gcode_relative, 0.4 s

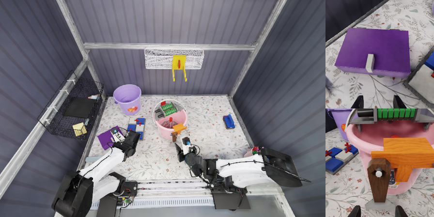R 199 -37 155, 88 39 -28, 41 -91 0, 39. L 242 332 106, 57 57 -59, 68 -73 -6, 34. Camera -141 71 878, 64 -2 -76, -2 -100 1

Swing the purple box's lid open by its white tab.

T1 G91 G1 X0.0 Y0.0 Z0.0 A0.0 B0.0 C0.0 S38.0
T2 G91 G1 X3.7 Y6.9 Z-5.0 A0.2 B0.2 C-0.1 S34.3
